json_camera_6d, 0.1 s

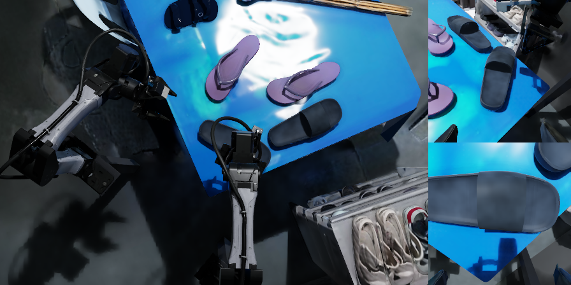R 79 53 1191, 7 -10 99, 91 42 -2, 91. L -131 -104 1141, 84 37 39, -29 92 -25, 73. Camera 1331, 0 -7 -100
{"right": {"position": [0.079, 0.053, 1.191], "rotation": [0.416, -0.901, -0.122, 0.907, 0.421, -0.017], "gripper": 0.091}, "left": {"position": [-0.131, -0.104, 1.141], "rotation": [0.457, -0.096, -0.884, -0.293, 0.922, -0.252], "gripper": 0.073}}

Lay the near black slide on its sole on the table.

{"right": {"position": [0.079, 0.052, 1.184], "rotation": [0.416, -0.895, -0.161, 0.903, 0.427, -0.041], "gripper": 0.092}, "left": {"position": [-0.131, -0.104, 1.140], "rotation": [0.457, -0.096, -0.884, -0.293, 0.922, -0.252], "gripper": 0.074}}
